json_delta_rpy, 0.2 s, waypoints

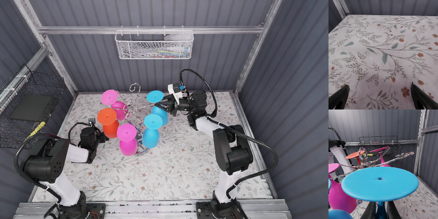R 382 -35 306, 3 99 11, 100 -2 -5, 16. L 405 320 46, 87 15 -47, 14 -99 -7, 92. Camera -130 -68 879, 64 0 -77, -1 -100 -1

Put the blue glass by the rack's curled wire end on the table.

{"right": {"position": {"x": -17.1, "y": -1.5, "z": 6.0}, "rotation": {"roll": 0.0, "pitch": -1.9, "yaw": 0.4}, "grip": 0.00}, "left": {"position": {"x": 0.1, "y": 0.0, "z": 0.2}}}
